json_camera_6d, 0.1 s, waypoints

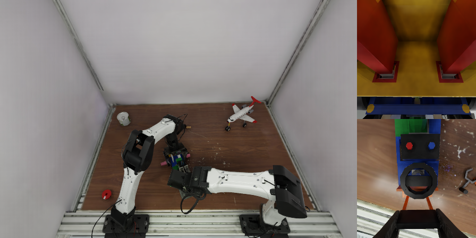R 47 315 754, -6 42 91, 94 -29 20, 52. L -5 231 889, 20 92 35, 94 -28 19, 72. Camera 879, -4 -64 -77
{"right": {"position": [0.047, 0.315, 0.754], "rotation": [-0.343, -0.863, 0.371, 0.937, -0.287, 0.198], "gripper": 0.052}, "left": {"position": [-0.005, 0.231, 0.889], "rotation": [-0.273, -0.289, 0.918, 0.940, -0.281, 0.191], "gripper": 0.072}}

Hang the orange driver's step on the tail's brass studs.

{"right": {"position": [0.048, 0.322, 0.761], "rotation": [-0.337, -0.860, 0.382, 0.940, -0.284, 0.191], "gripper": 0.041}, "left": {"position": [-0.004, 0.232, 0.889], "rotation": [-0.274, -0.291, 0.917, 0.941, -0.280, 0.192], "gripper": 0.062}}
